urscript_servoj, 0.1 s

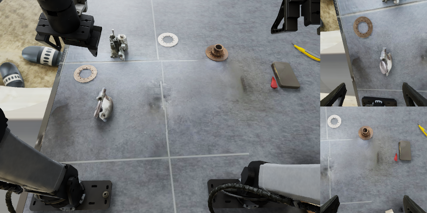R joints -14 78 99 -84 -6 -11, 276 -281 311, 47 -1 -88, -3 -100 0, 93. L joints -9 93 96 -84 -9 -4, 314 207 221, 18 13 -98, -7 -99 -15, 85. Camera -43 9 554, 50 -2 -87, -1 -100 1
servoj([-0.2393, 1.3559, 1.7305, -1.4684, -0.0981, -0.1900]) # right
rq_move(0) # right
servoj([-0.1632, 1.6297, 1.6765, -1.4665, -0.1619, -0.0674]) # left
rq_move(22) # left

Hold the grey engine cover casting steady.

servoj([-0.2456, 1.7907, 1.7092, -1.5016, -0.2620, -0.1974]) # left
rq_move(35) # left
